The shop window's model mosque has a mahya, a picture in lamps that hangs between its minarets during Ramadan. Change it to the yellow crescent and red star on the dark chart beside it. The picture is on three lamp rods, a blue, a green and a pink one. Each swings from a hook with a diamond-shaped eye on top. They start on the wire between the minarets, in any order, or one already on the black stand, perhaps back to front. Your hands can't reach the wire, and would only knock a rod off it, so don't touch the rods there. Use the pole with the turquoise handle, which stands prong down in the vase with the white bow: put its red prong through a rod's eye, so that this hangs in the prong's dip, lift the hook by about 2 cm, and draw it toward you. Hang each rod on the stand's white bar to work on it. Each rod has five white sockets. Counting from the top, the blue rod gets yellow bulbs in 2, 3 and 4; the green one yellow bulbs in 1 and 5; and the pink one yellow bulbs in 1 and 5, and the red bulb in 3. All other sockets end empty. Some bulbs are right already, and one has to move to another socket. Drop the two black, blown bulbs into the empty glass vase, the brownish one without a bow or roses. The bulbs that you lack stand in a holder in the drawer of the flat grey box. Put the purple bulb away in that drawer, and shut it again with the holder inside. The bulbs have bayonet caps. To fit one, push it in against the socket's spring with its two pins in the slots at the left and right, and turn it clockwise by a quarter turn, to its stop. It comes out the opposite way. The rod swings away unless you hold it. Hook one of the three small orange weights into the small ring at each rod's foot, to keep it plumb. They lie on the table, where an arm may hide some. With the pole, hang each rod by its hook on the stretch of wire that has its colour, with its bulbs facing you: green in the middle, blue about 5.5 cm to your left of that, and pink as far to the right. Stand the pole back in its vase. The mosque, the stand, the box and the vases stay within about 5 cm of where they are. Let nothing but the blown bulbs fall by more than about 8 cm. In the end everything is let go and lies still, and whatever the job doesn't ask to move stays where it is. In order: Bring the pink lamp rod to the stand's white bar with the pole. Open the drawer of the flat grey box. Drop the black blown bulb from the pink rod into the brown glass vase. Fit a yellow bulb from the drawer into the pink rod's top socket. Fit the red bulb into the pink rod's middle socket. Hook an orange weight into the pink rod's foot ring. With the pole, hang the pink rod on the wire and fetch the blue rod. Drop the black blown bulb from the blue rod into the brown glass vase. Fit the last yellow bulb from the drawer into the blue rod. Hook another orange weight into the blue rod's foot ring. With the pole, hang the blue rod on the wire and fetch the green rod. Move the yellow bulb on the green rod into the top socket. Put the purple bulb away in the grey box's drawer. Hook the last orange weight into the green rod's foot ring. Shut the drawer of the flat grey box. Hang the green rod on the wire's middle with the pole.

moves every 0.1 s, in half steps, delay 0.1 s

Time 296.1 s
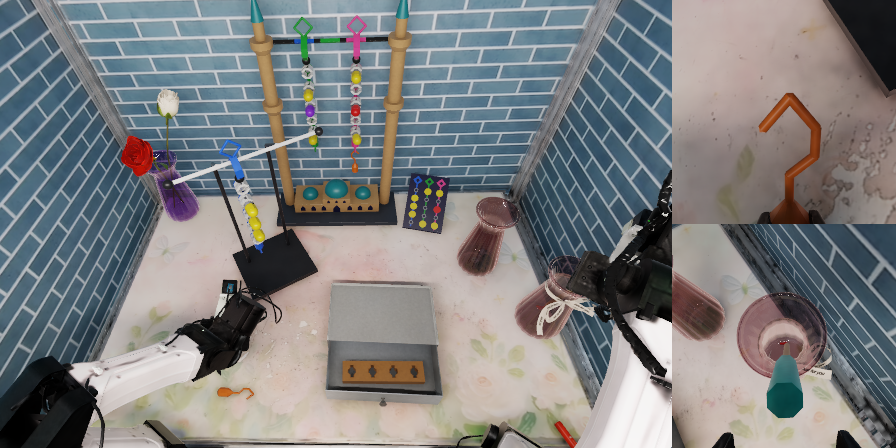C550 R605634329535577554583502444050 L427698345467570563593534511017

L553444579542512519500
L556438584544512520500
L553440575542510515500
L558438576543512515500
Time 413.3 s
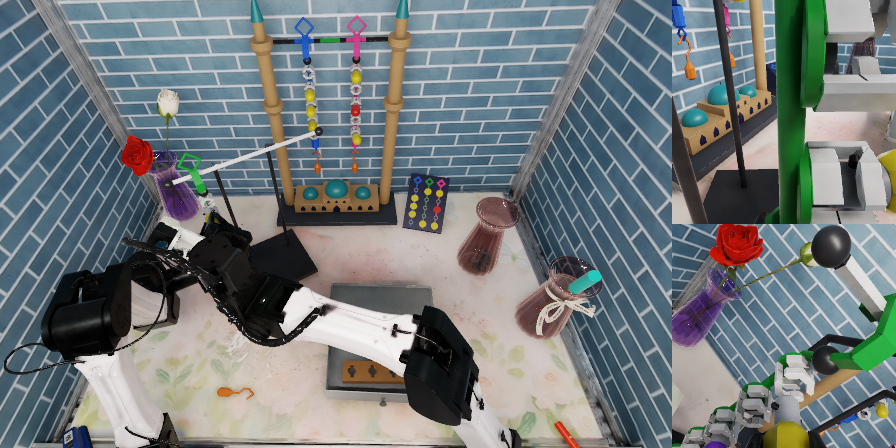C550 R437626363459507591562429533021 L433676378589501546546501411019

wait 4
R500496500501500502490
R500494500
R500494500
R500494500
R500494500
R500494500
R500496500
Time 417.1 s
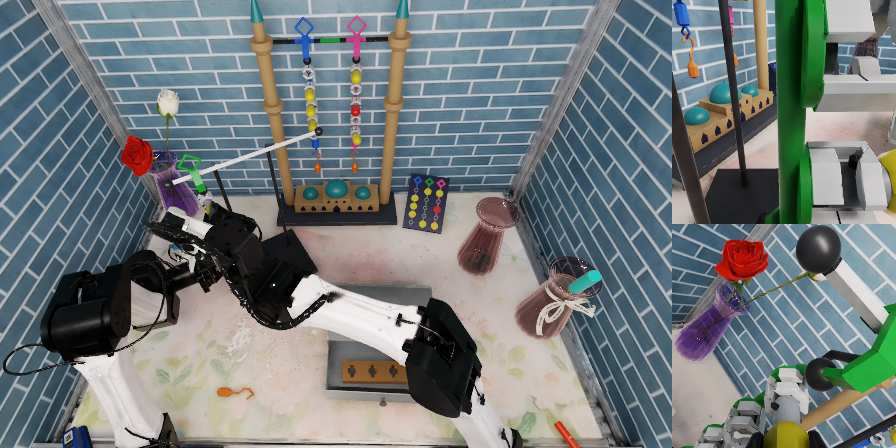C550 R437625368450506586560430540021 L433676379588501548548499412019

R499506510498494499490
R501504511
R500504508
R500504506
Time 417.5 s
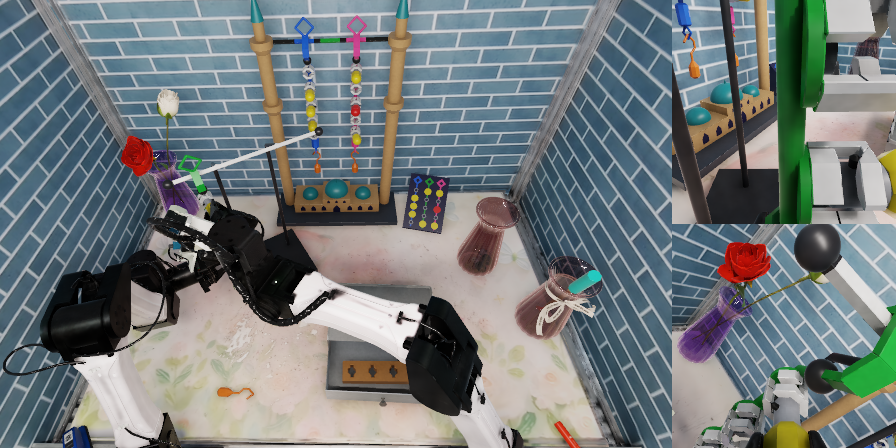C550 R437625369448506585559430541021 L432676379588501548548499412019

R500504506
R500504506
R500504506
R501504504
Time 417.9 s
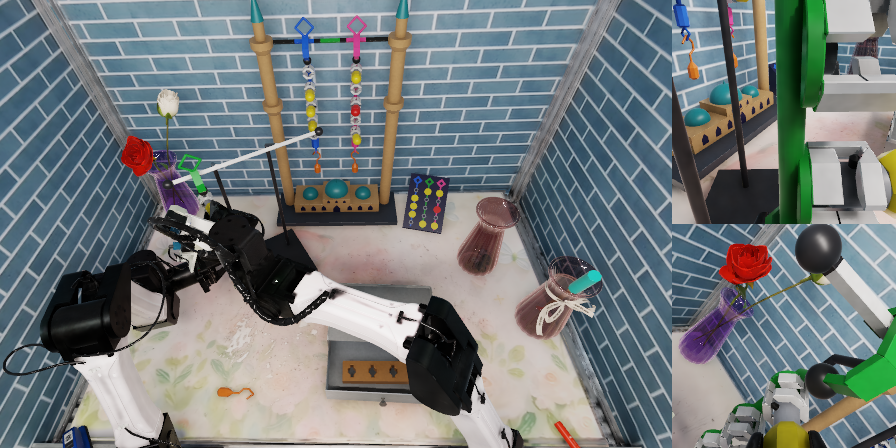C550 R436625369447506585558430542021 L433676379588501547547500412019

R501504504
R501504502
R501504502
R501504502
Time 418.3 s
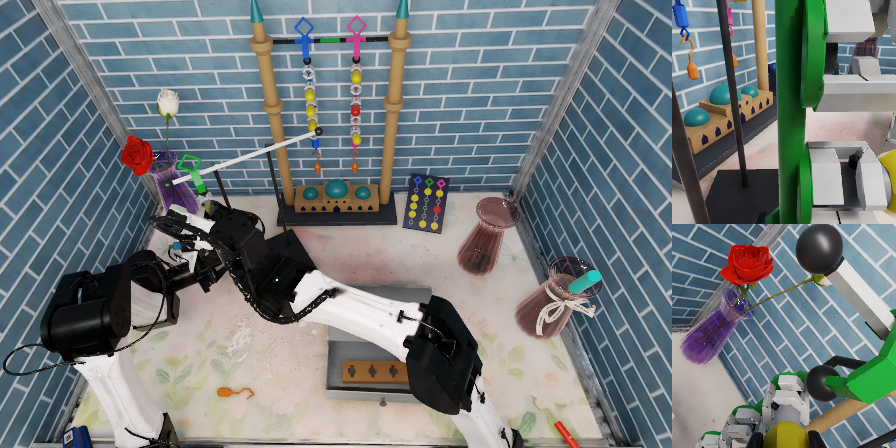C550 R436625369447507584558430542021 L433676379588501547547500412019

R501504502
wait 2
R501506509499510496490
R502510520501520490490
R499510523503526489490
R499510523504528487490
R499506518503522489490
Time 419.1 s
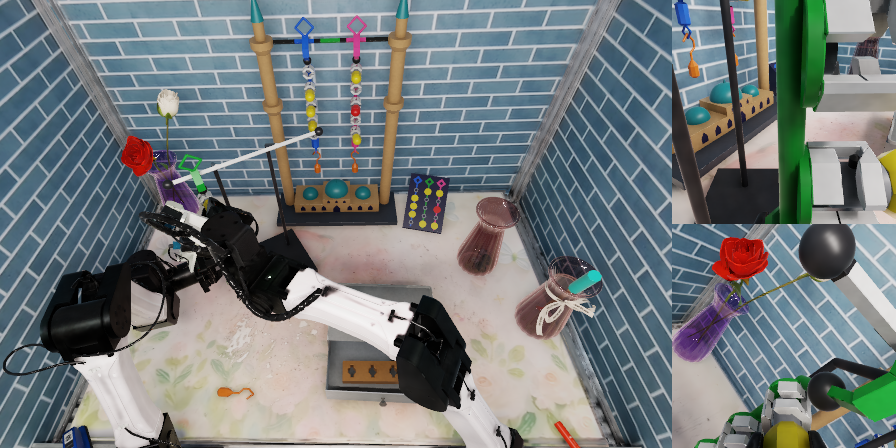C550 R435625371452507587559429539021 L432676379588501548548498412019

R498504514505516491490
R498502512504512493490 L503502497506504502490
R496502513506510495490 L504502495506504502490
R497502511503508497490 L506504495506504502490
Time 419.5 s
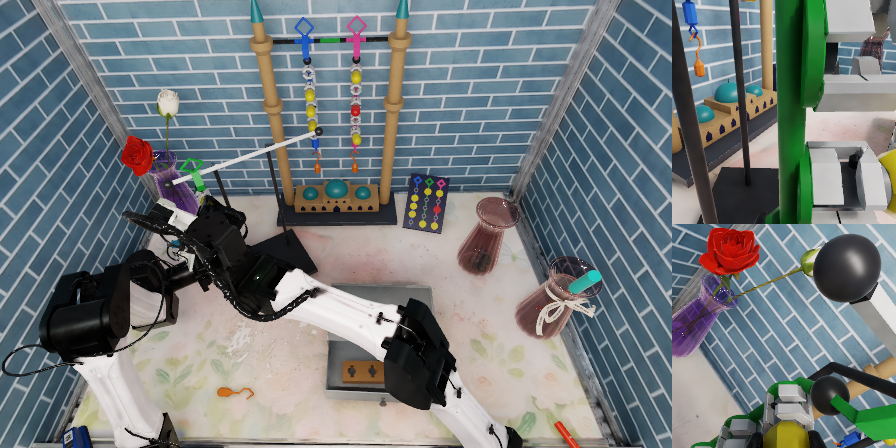C550 R433624373458507590560427533021 L432676379587501549549497413019

R499504510502506499490 L506504494507504504490
R501504509 L506506494507506504490
R500506508494502513490 L506506494505506504490
R500506508487502528490 L506506494505506504490
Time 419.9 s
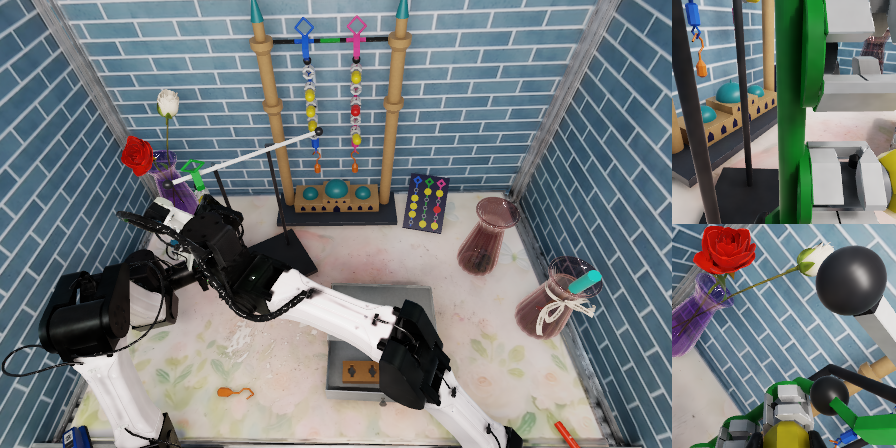C550 R432624373460506591561427532021 L431675380587501550550497413019

R500506508481500540490 L506506494505506504490
R498506508477500549490 L506506494505506504490
R498506508474500553490 L506504494505504504490
R498506508474498553490 L506504494505504504490
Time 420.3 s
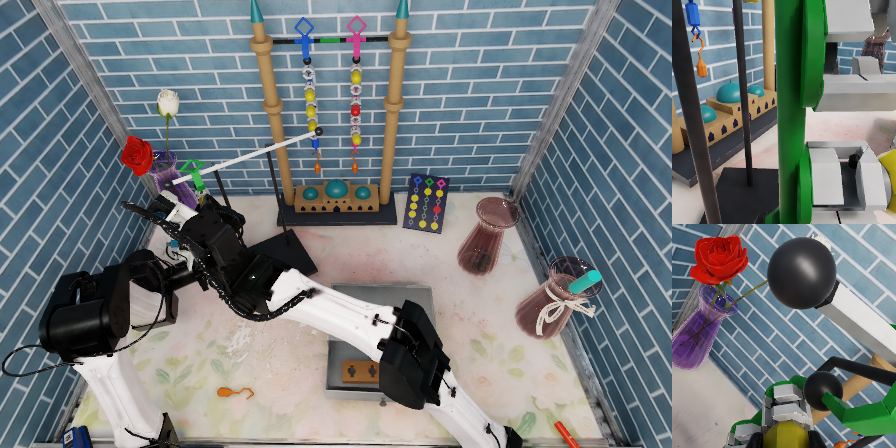C550 R432624373460507591573442537021 L431675380587501550550497413019

R498506508476498551490 L506504494506506502490
R496506507477496549490 L506504494506506502490
R497504510481496542490 L506504494506506502490
R499504510483494537490 L507504492503506503490
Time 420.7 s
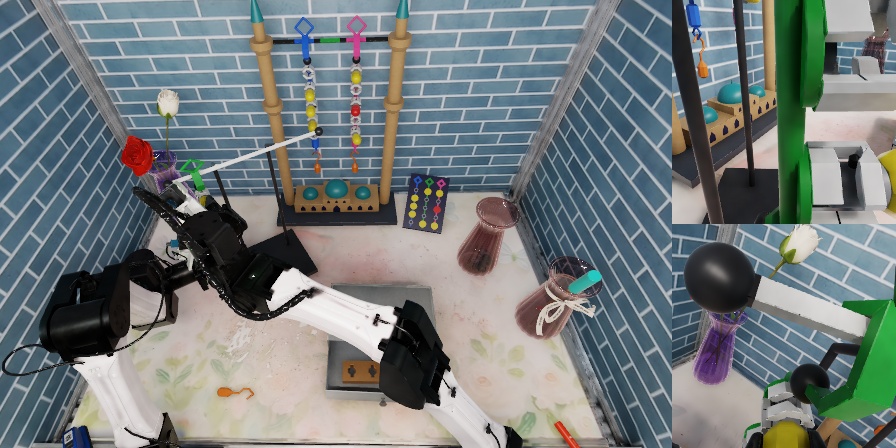C550 R432624373460508591584464540021 L431675380587501550550498413019

R499502510489494524490 L507504490503506503490
R497502510493494515490 L507504490503506503490
R499504510496492507490 L507506490503506503490
R499502510499492504490 L507506490503506503490
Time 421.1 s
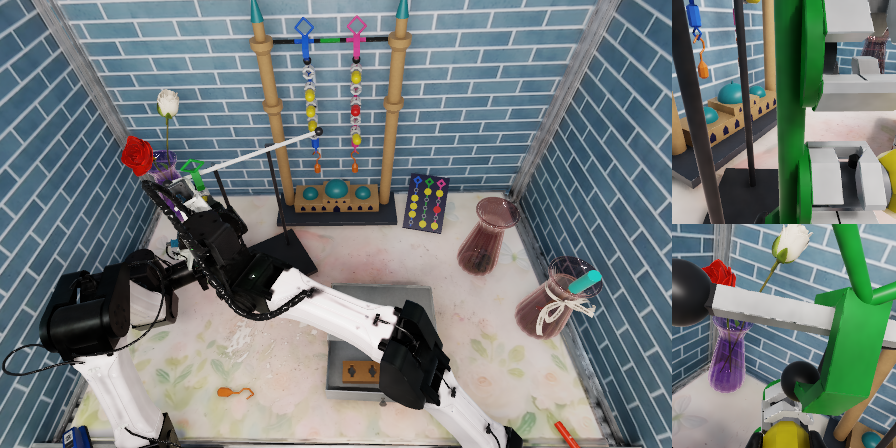C550 R432624373460509591588477541021 L431675380587501550550498413019

R498504508499492502490 L507506490503506503490
R499502510499492502490 L507504490504506501490
R499504510499492502490 L507506490504506501490
R499504510499492502490 L507504490503506503490
R499504510500492500490 L507504490503506503490
R499504510500492500490 L507506490503506503490
R499504510500492500490 L507506490503506503490
R499504510500492500490 L507506490503506503490
R499504510500492500490 L507506490503506503490
R499502510493492517490 L507506490503506503490
R497502510484492531490 L507504490503506503490
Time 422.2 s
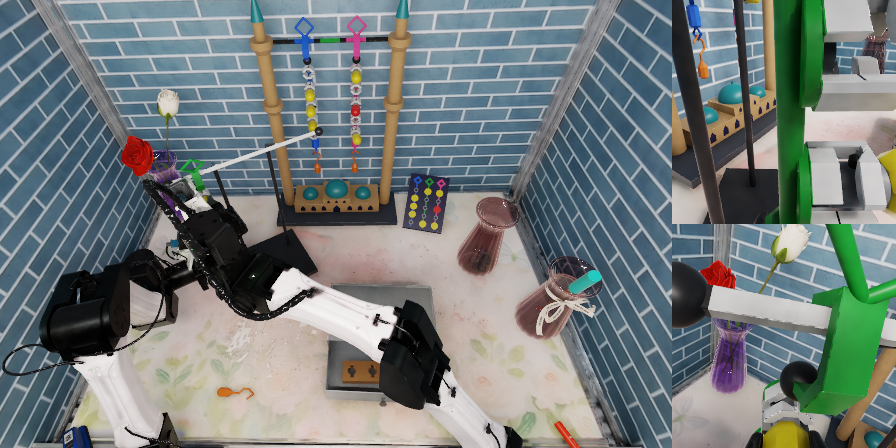C550 R432624373460509591589478541021 L431675380587501550550498413019

R498502508478492544490 L507506490503506503490
R498502508476490551490 L507506490503506503490
R498502508474490553490 L507506490503506503490
R498502508473488554490 L509506490501506502490
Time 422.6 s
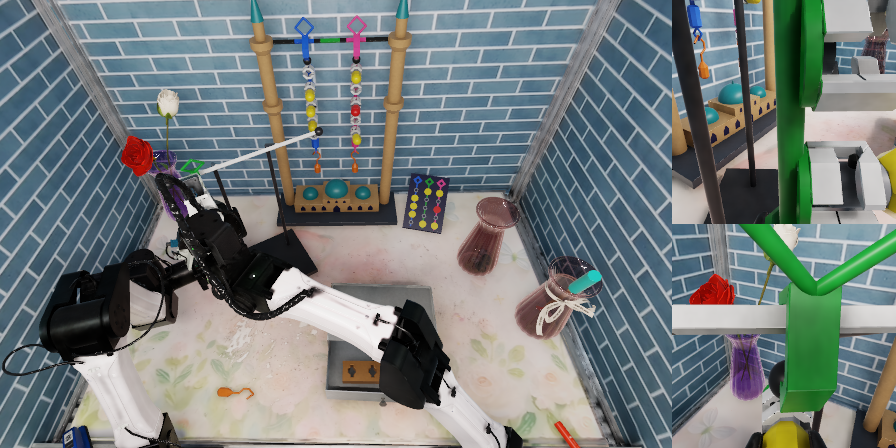C550 R432624373459509591591500541021 L431675380587501550550498413019

R498500508473488554490 L510506488501506502490
R498502506473488554490 L510506488501506502490
R498500506474490557490 L510506488501506502490
R496500505474490557490 L510506488501506502490
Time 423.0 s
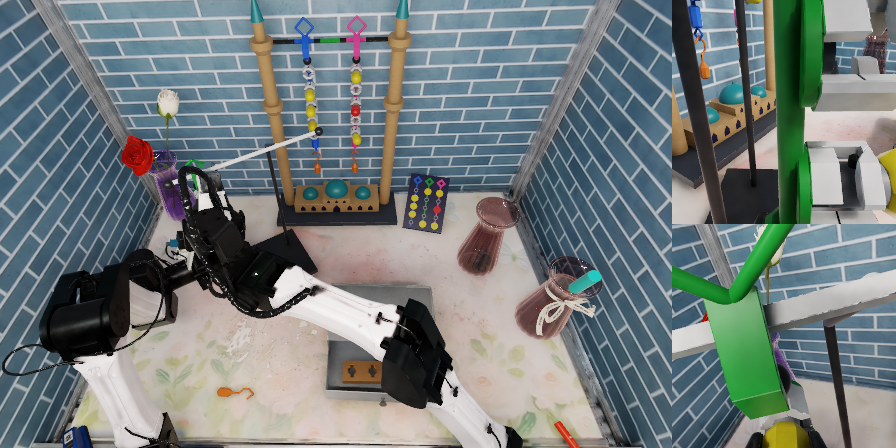C550 R432624373456509590587528540021 L431675380587501550550498413019

R496498505474490557490 L510506488501506502490
R496498505474488557490 L510506488501506502490
R496498505475488555490 L510506488501506502490
R496496505477488556490 L510506488501506502490
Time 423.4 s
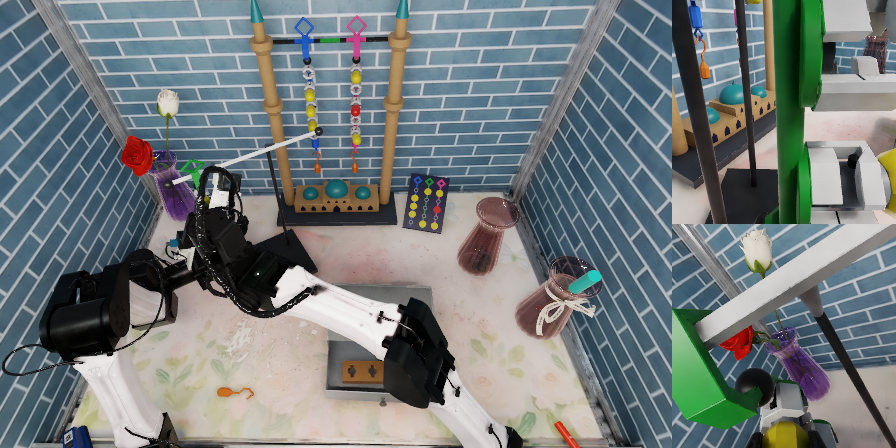C550 R432624373455508589576555534021 L431675380587501550550499413019

R498500506480488546490 L510506488501506502490
R500502506485490537490 L510506488501506502490
R501500504491490524490 L510506488501506502490
R501498502496492513490 L510508488501506502490
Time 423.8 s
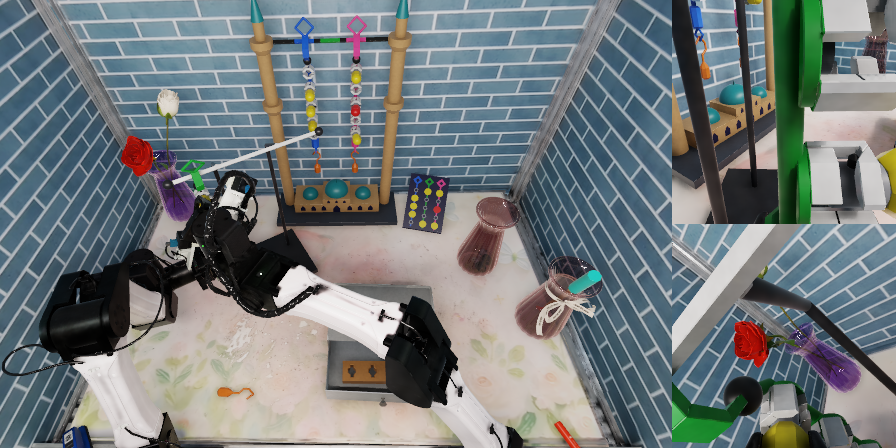C550 R431624373453507588562573528021 L431675380587501550550499413019

R504498499500492506490 L510508488501506502490
R508500494501492504490 L510506488501506502490
R510500488501492502490 L510506488502506501490
R513498483500492500490 L510506488502506501490
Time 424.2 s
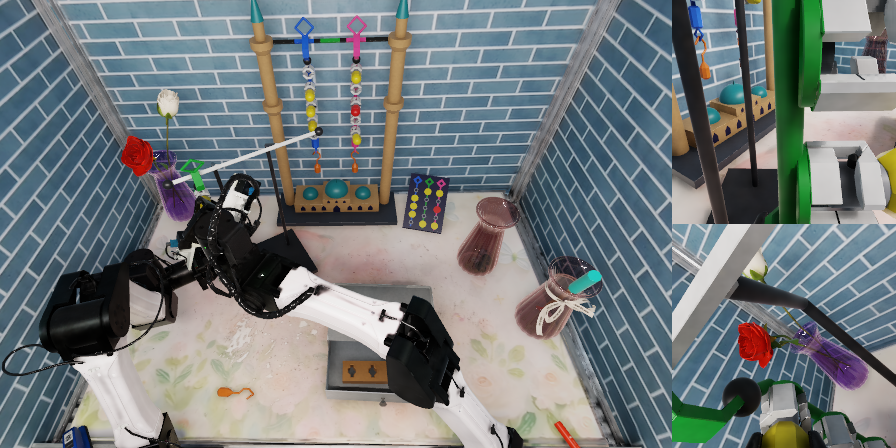C550 R432624372452506587559576527021 L431675380587501550550500413019

R513498479500494500490 L510504488
R513500477499494498490 L509502492
R510498480501494498529 L506500495
R507496483501494498529
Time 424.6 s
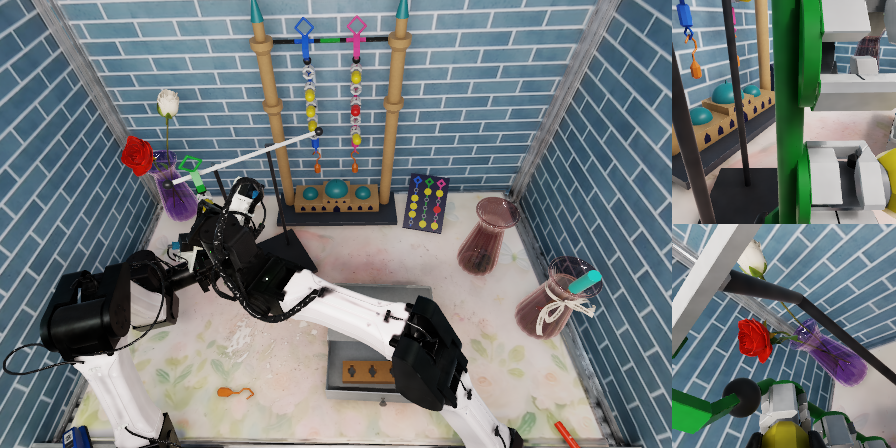C550 R433625371451506587558576528026 L432676379588501547547501412019

R506492487501496498520 L497498503
R507484485 L491502508492494498490
R505486485 L491504508490494497490
R505486485 L491504508490494497490
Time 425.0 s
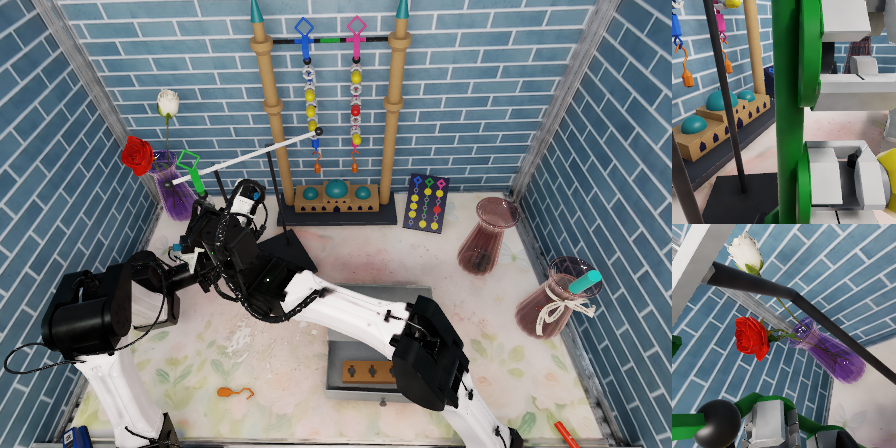C550 R433626371451507587558577527049 L433675378589500545545505411019

R521476467503498503500 L493504508490494497490
R534464450508500507500 L493504508490494497490
R539462447512504510500 L493504508490494497490
R535464448515506513500 L493504508490494497490
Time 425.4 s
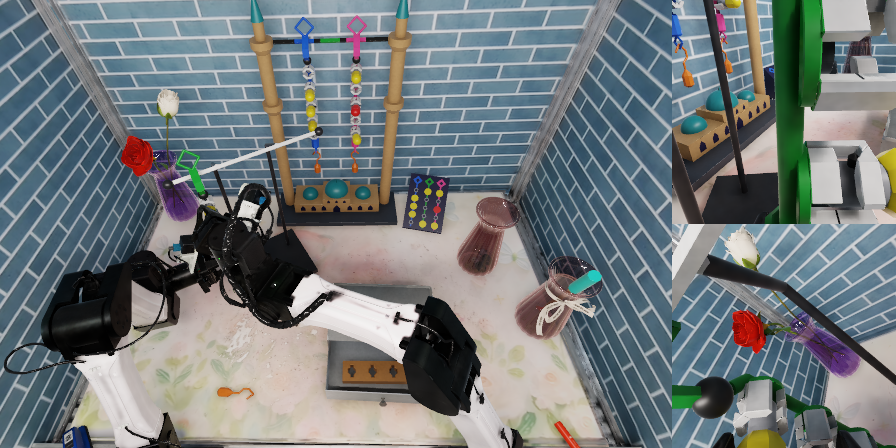C550 R437627367449508586559576528050 L433675378589500545545504411019

R524492463517510512500 L493504508490494497490
R517524478519512508500 L493504508492494498490
R511546491516512503500 L494502506494496498490
R507548496515512500500 L494500506494496498490
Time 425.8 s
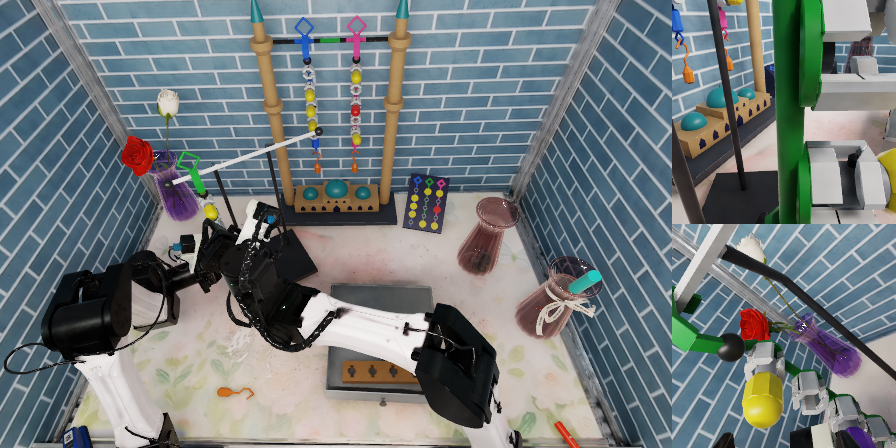C550 R440630361450502587558576531050 L433676378589501546546503411019

R503542497512510502500 L496500505
R496534499510508501500 L496500505
R492544500505506497500 L497498503
R489554501502506492500 L497498503
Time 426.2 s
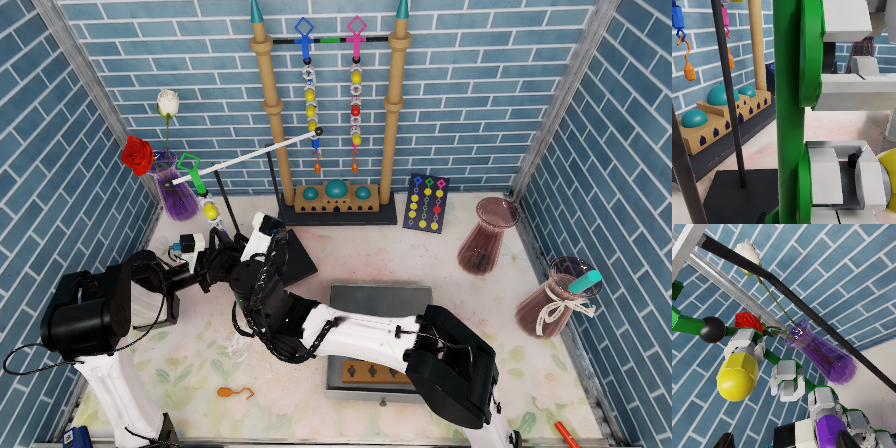C550 R442633360453497588557575533050 L433676378589501546546501411019

R489562501501506490500
R487564500499504489500
R488560498499504489500
R488556498499504489500
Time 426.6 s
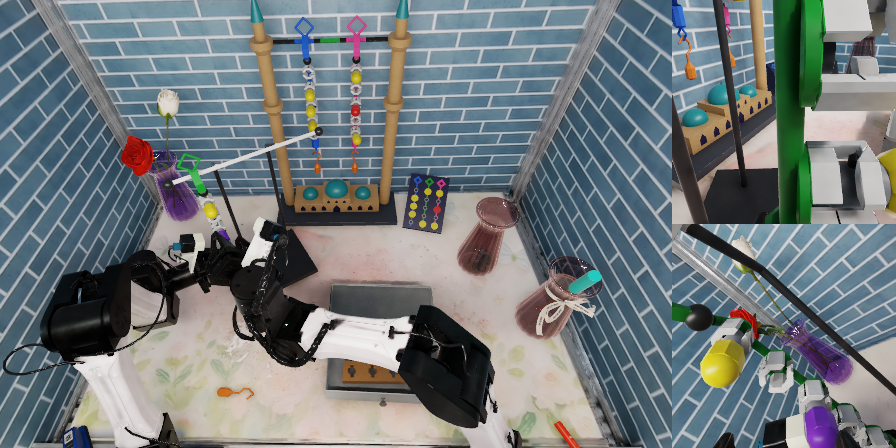C550 R441637360454497589558574533050 L433676378589501546546501411019

R490554499499504489500
R487556500499504489500
R489556501499504489500
R489550501499504491500
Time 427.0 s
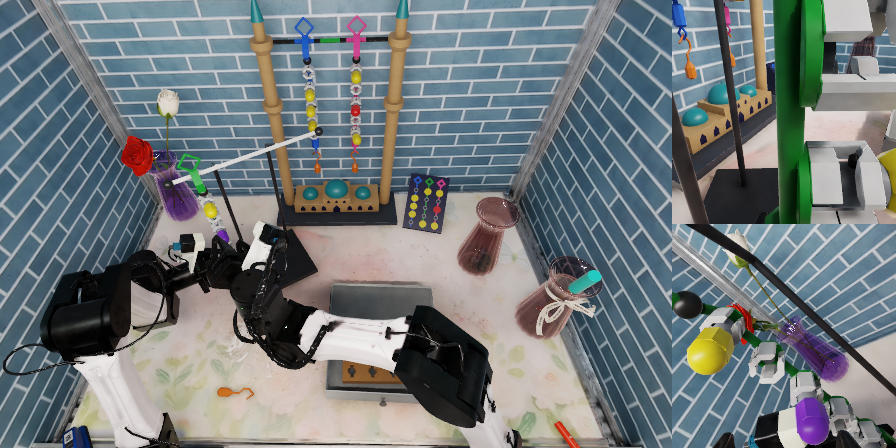C550 R441639360454498589560573533050 L433676378589501547547501411019

R492544500500504492500
R492540500500504494500
R490540499500504492500
R490540499500502492500
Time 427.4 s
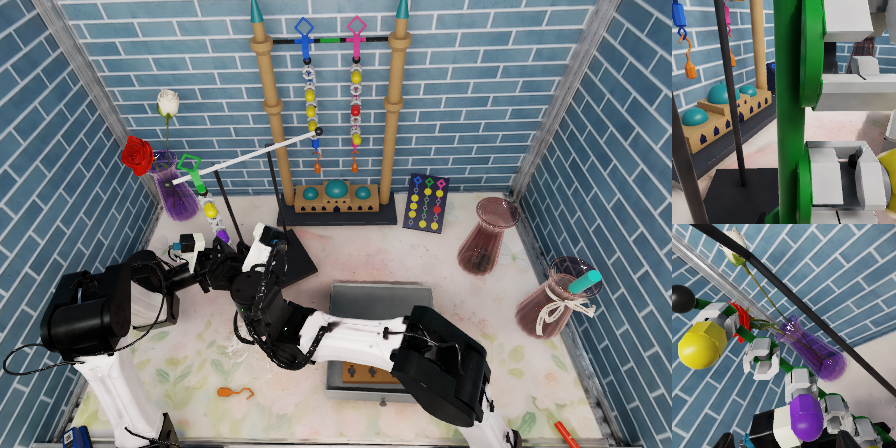C550 R441640360454498589560573533050 L433676378589501547547500411019

R492536500499502491500
R496520501
hold
hold
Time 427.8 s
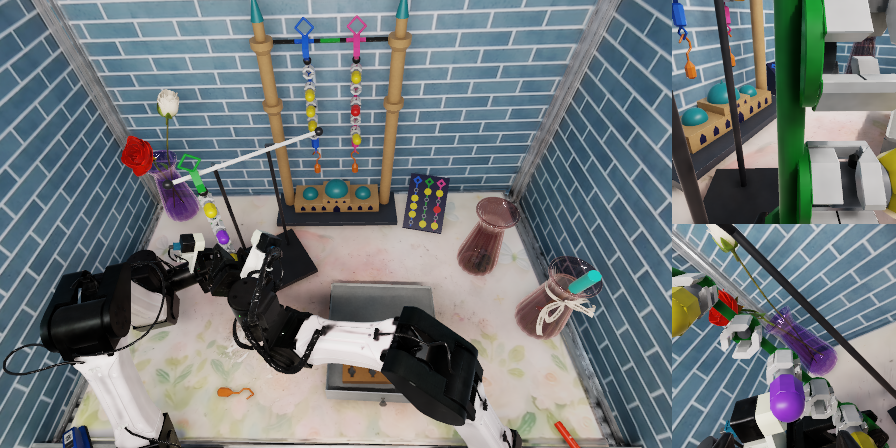C550 R440646360455500589563571532050 L433676378589501547547500411019

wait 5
R500496500
hold
hold
R490502512500496500500
R480508523498494499500
R477510533498494499500
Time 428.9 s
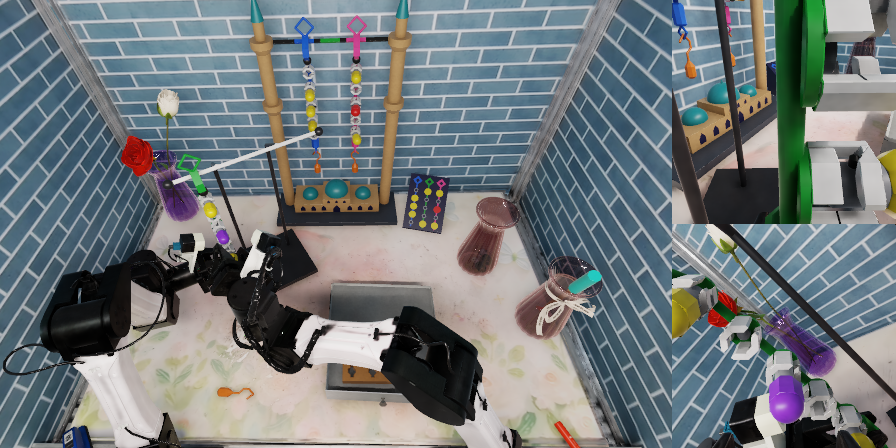C550 R439645360455500589563571532050 L433676378589501547547500411019

R479514533496494499500
R487514536
R487508536
R486502533
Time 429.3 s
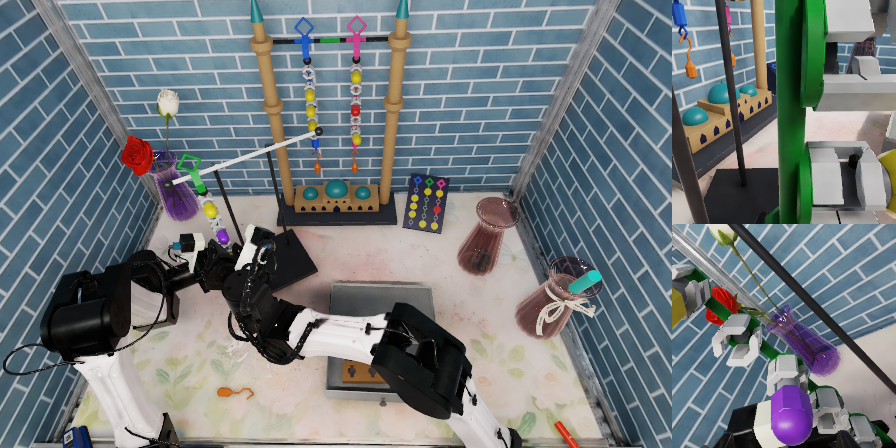C550 R436646364454501589563571532050 L433676378588501547547500412019

R486500533499500502500
R492504525
R497506518
R501508511
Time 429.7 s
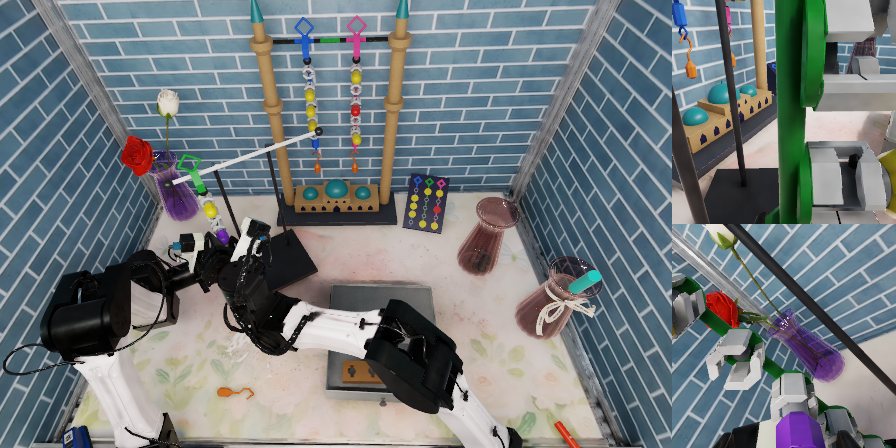C550 R434646368454500589563571532050 L433676378588501547547500412020

R503504511
R503502511499498502491
R501502511499498502491
R501502509499498502482
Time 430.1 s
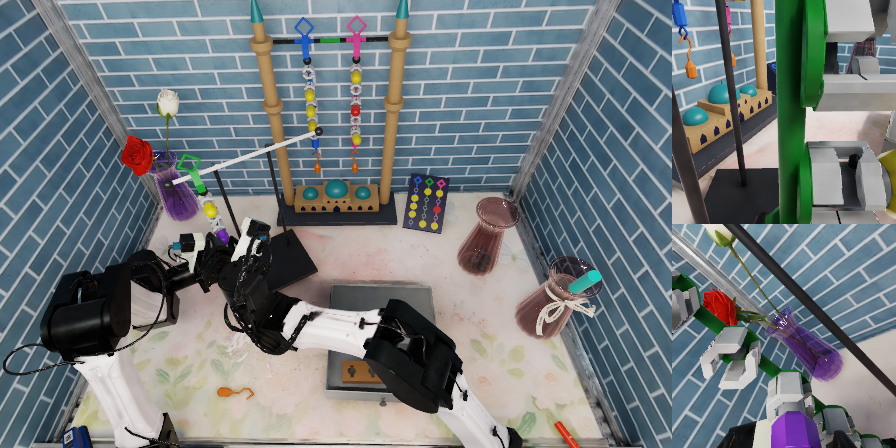C550 R434646368454501589563571532044 L433676378588501547547500412020

R501502504499500502482
R498500499499500502482
R499500498500500500483
R499500498500500500485
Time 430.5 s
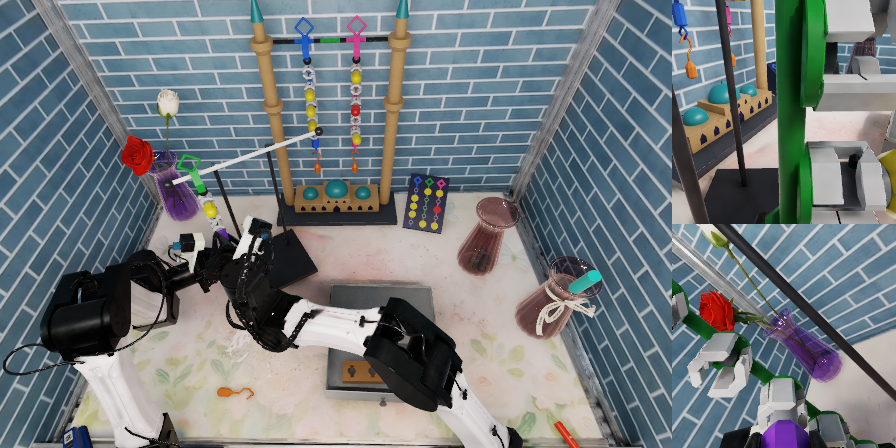C550 R434647369454501589562571532022 L433676379588501547547500412020

R499498498500500500486
R499498498500500500491
R499498498500500500491
R496500505500500500491
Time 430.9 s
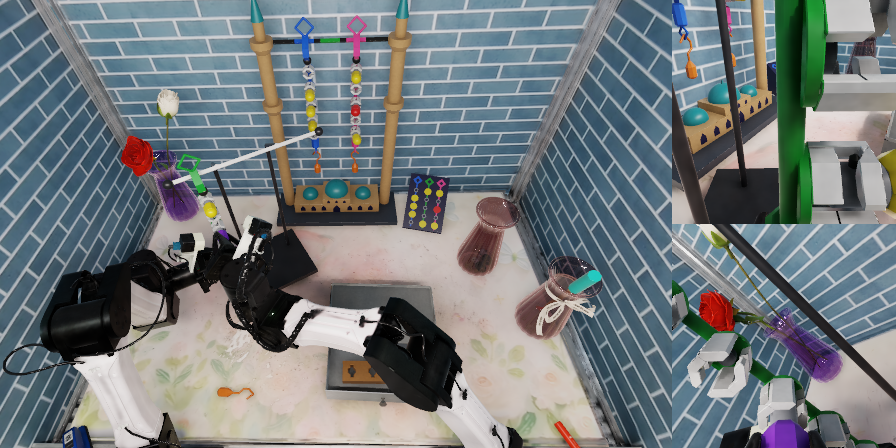C550 R434647369454501589562571532021 L432676379588501547547500412020

R494502513
R491500516
R492500514
R497500511 L506502495
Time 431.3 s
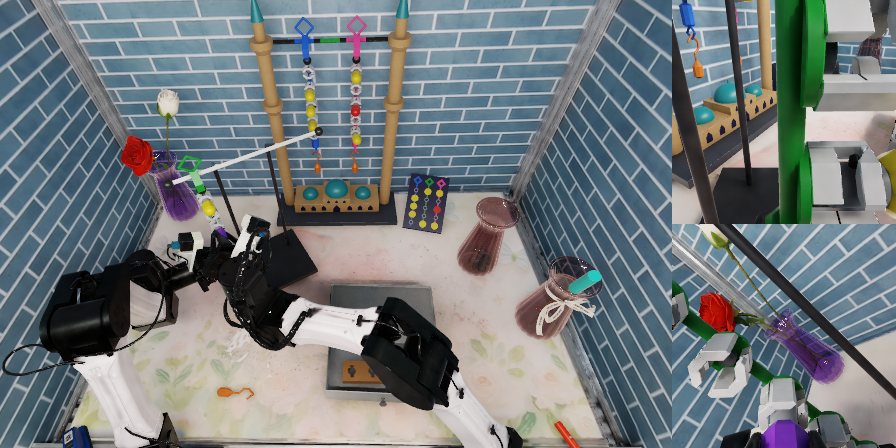C550 R433646370454500589562572532021 L431676379587501549549499413020

R498502508 L506502494
R500502506521498458490 L507502492
R500502506542500417490 L507502492
R500502506561500383490 L506502494
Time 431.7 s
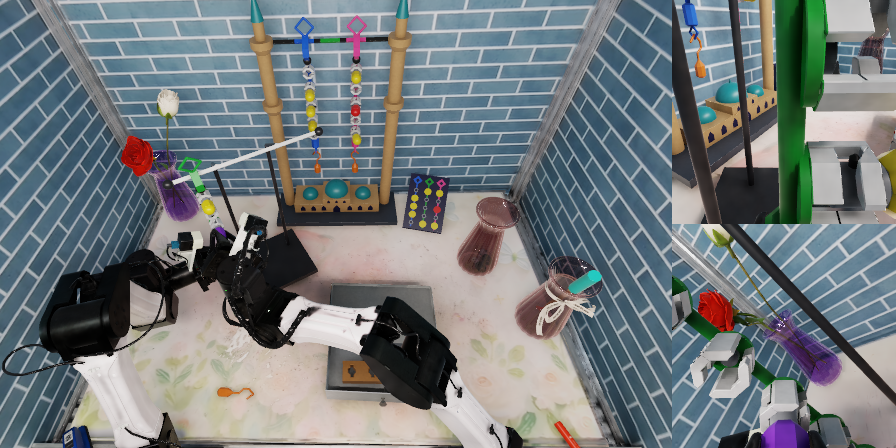C550 R433646371454500589568565535021 L431676380587501549549499413020

R500502506570500365490 L506502494
R499502504575500356490 L506502494
R499502504577500350490 L506502494
R499502504580500349490 L506502494
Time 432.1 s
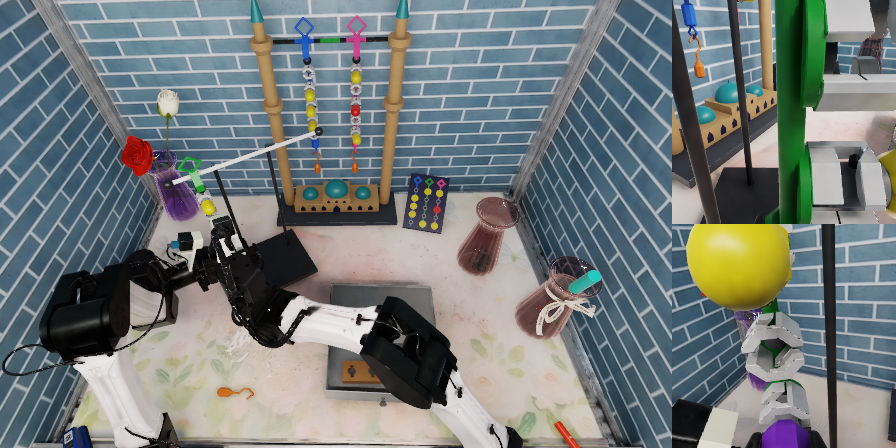C550 R433646371454500589589502546021 L431676380587501549549499413020

R497502503580500349490 L506502495
R499502502557500388490 L506502495
R499504502534502429490 L506502495
R503506497515502463490 L506502495
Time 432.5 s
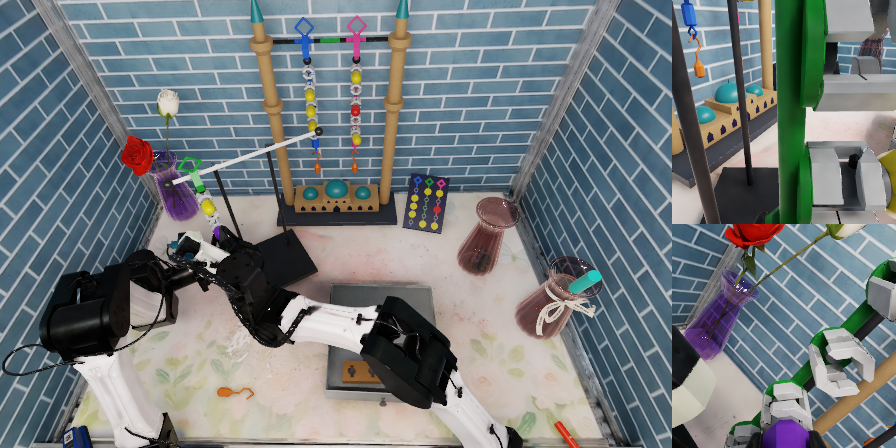C550 R434646372454500589568436535021 L431676379587501549549499413020

R506506494506504479490 L504502495
R508508488500504487490 L504502495
R511508485496504493490 L503500497
R513510483494504494490
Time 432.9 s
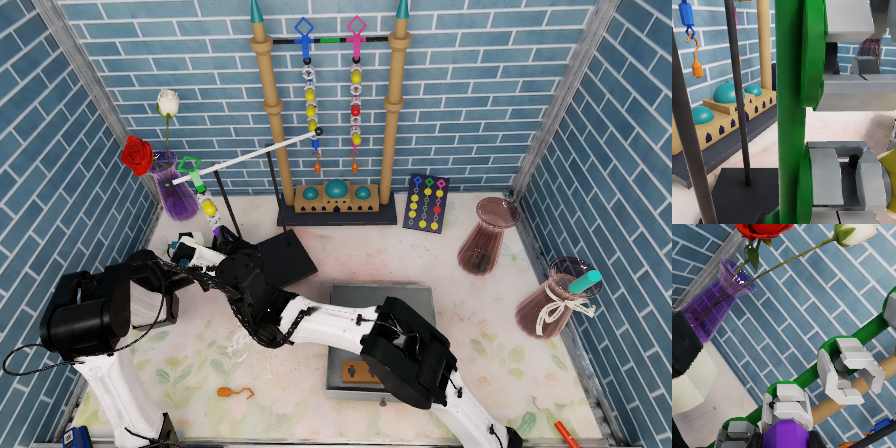C550 R434646371456500590562428531021 L432676379588501548548499412020

R516512482491504495490
R517496480494504498490
R515480477498502501490
R514484473502500501490 L497498503
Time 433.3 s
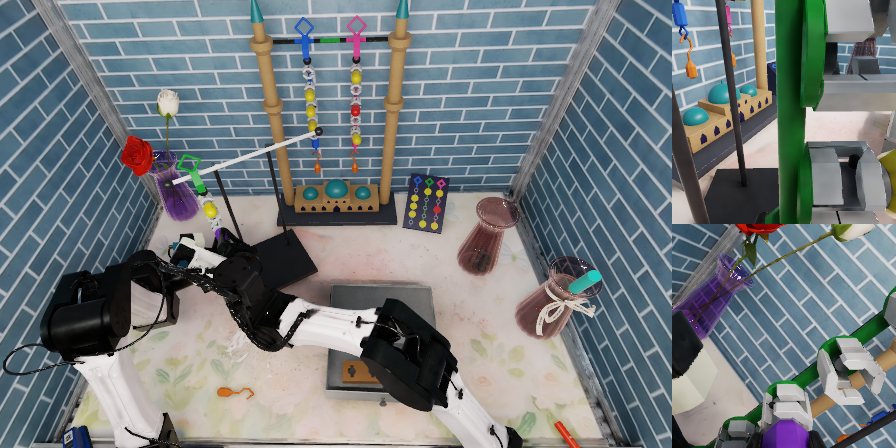C550 R435646370458501591563428530021 L433676378588501547547500412020

R514486469506496500490 L494498505
R514494469507494498490 L494498505
R513498471505492497490 L494500506
R509502471501492496490 L491500508498494499490
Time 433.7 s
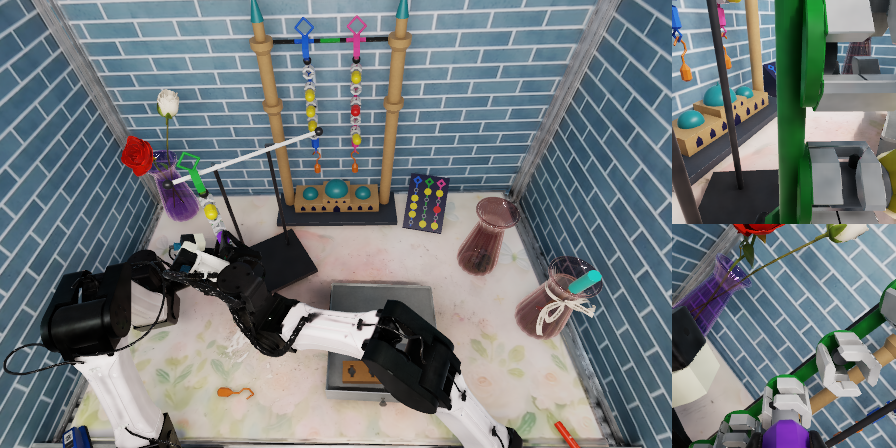C550 R436646368458498591563428528021 L433676378589501545545501411020

R508506473500492494490 L491502508496494499490
R511504472498494493490 L491502508496494499490
R513504471498492493490 L491502508496494499490
R515502471496494493490 L491502508496494499490
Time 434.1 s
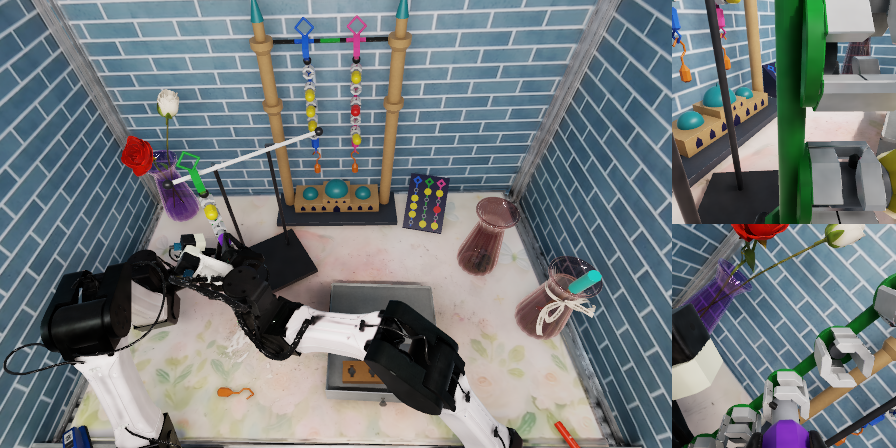C550 R437646367456497590563428528021 L433676378589501545545502411020

R511502476496494493490 L491502508498494499490
R508502480498496493490 L494502506
R509494484 L497502503
R508482486
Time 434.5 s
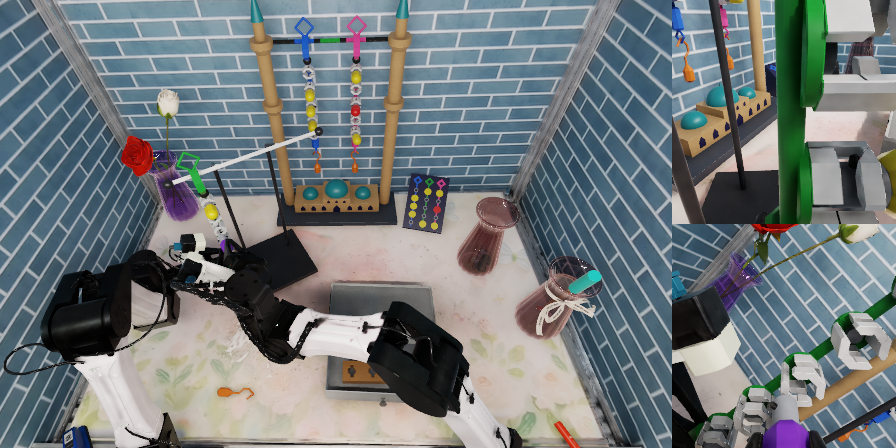C550 R438649365454501589559426531021 L433676378589501546546502411020

R508476486
R508476486
R508472488
R507468492503500505490
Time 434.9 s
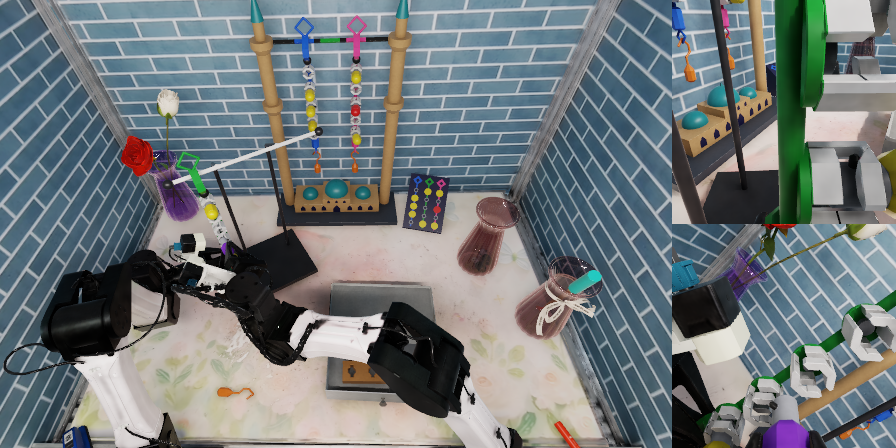C550 R438651364454502589558425532021 L433676378589501546546502411020

R506474495
R504490499
R502504501
R499508502
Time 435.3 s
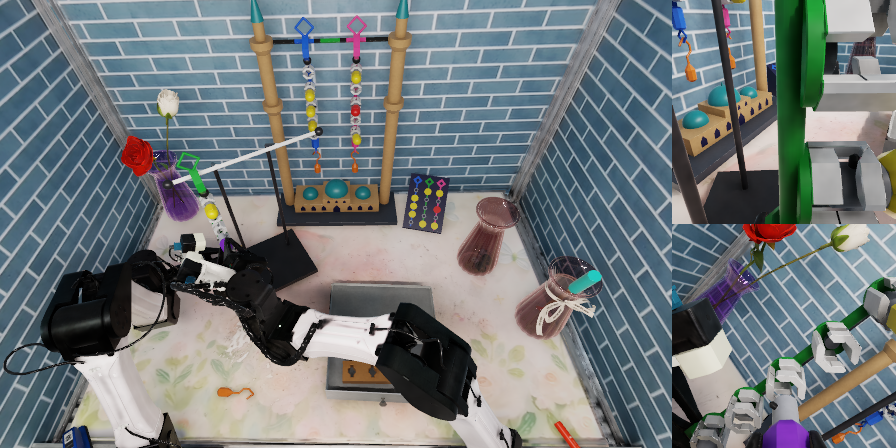C550 R439646363453500588560426531021 L433676379588501547547502412020

R499508502
R499506502
R499506502
R499506502
R499506502
R499506502
R499506502
R499506502
R508522480494496492490
R517538457489492482490
R532544443483486472490
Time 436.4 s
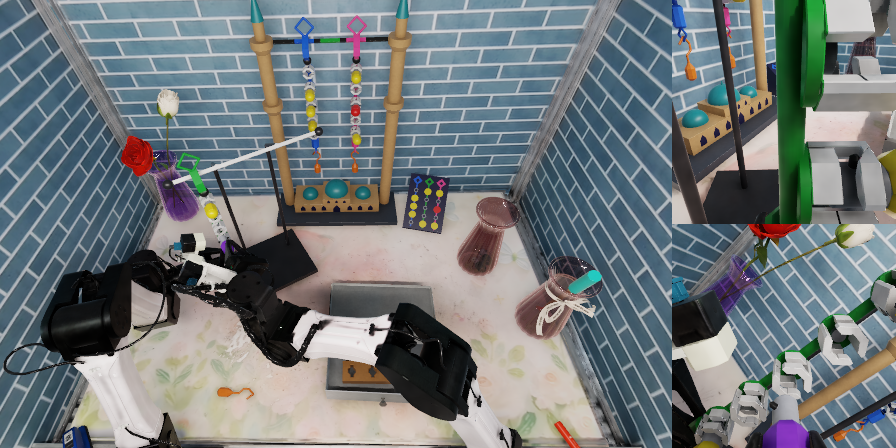C550 R440649362453503588557424532021 L433676379588501547547501412020

R542524438480480469490
R554506445478478468490
R561508452475478465490
R562524454472478460490 L500500500500500500536
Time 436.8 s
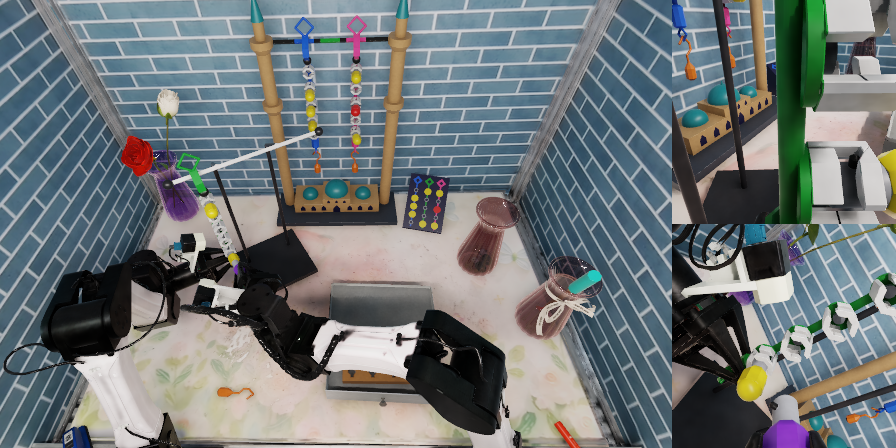C550 R446655353447519583540420544021 L433676378588501547547501412020

R564542455470478455490 L500500500500500500536
R572554457469478451490 L500500500500500500523
R576556456468478448490
R577552454470478449490
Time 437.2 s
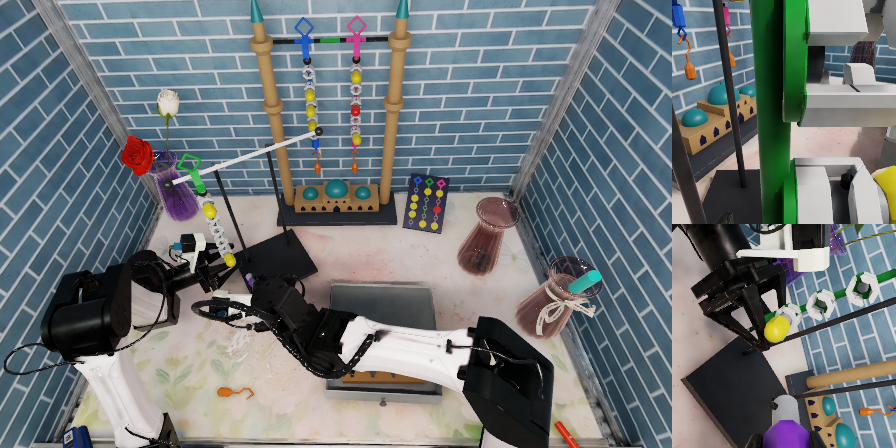C550 R455657346444538573520420557021 L433676378588501547547501412054

R578548451470476449490
R578546451469476451490 L481498486499502498500
R580544449469476451490 L461498469
R580538451469476451490 L442496464499498498500
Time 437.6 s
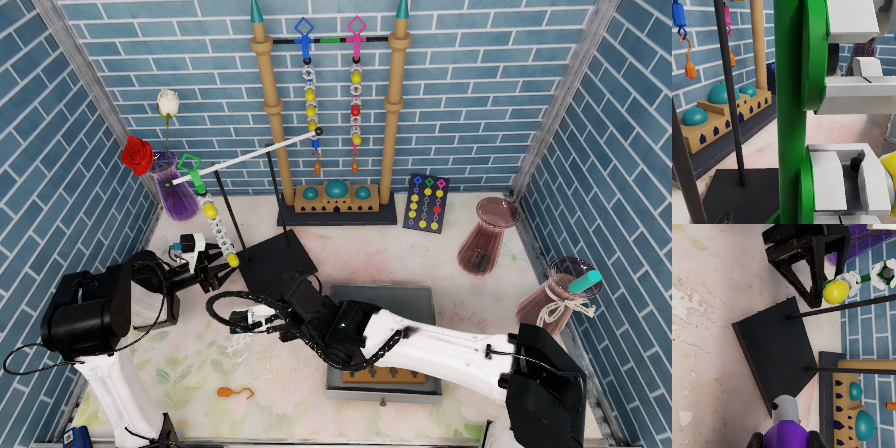C550 R466662340447559561497427568021 L432676378588501547547499412054

R578528451470476453490 L436494464501496498500
R575518452472476454490 L450488472502498501500
R578516451472476454490 L465488479504498501500
R578518449472476454490 L486490485
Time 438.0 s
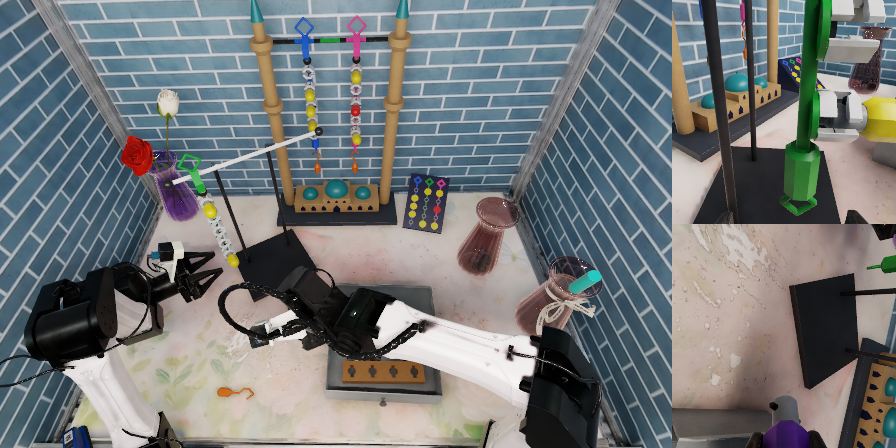C550 R476666334456576547475439575021 L421677374586501551551496414054

R583520448470476453490 L497496489
R585522448470476453490 L500496494
R585520448470476453490 L499494496
R585524448469476451490 L499494496
